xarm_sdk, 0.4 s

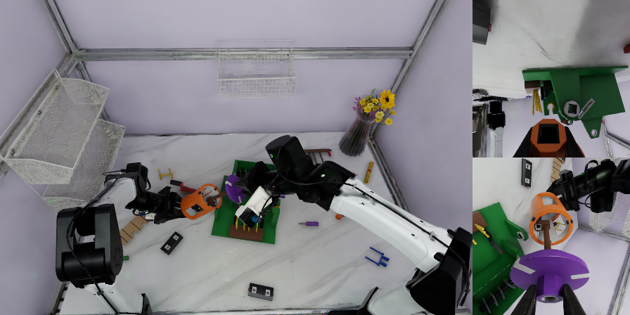R 285 31 274, 34 68 -65, 26 59 76, 24. L 311 206 102, 9 -76 -64, 99 2 12, 26. Camera -116 60 878, 64 -2 -77, -2 -100 0
right.set_servo_cartesian([284.5, 31.0, 273.5, 130.3, 1.4, 155.0])
right.set_gripper_position(212)
left.set_servo_cartesian([311.3, 206.1, 102.5, 169.6, 49.5, 83.4])
left.set_gripper_position(231)

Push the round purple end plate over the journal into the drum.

right.set_servo_cartesian([291.4, 45.0, 275.1, 136.1, 5.5, 157.3])
right.set_gripper_position(0)
left.set_servo_cartesian([311.6, 206.4, 102.1, 169.5, 49.4, 83.3])
left.set_gripper_position(0)
